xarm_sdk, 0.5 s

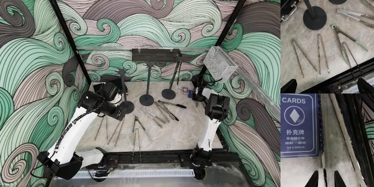R 492 -474 24, 33 -24 -91, -27 -95 14, 25. L 199 199 298, 36 -16 -92, -41 -91 0, 94. Camera -147 74 865, 65 -2 -76, -2 -100 1
right.set_servo_cartesian([491.9, -474.4, 24.1, 171.0, -22.5, -12.6])
right.set_gripper_position(230)
left.set_servo_cartesian([199.4, 198.7, 297.5, -179.7, -23.5, -24.5])
left.set_gripper_position(850)

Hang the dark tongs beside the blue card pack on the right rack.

right.set_servo_cartesian([493.3, -474.1, 23.3, 171.0, -24.7, -13.6])
right.set_gripper_position(240)
left.set_servo_cartesian([199.4, 198.8, 297.3, -179.7, -23.5, -24.4])
